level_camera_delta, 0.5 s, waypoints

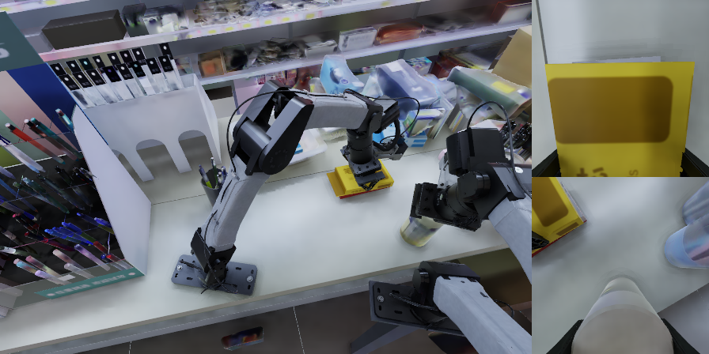R 315 510 299, 15 91 40, 94 0 -34, 64. L 222 591 470, 23 97 3, 17 -1 -99, 86. Camera 630, -7 77 63, 100 9 0

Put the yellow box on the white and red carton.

R500501499499499500486 L500500500500500500506
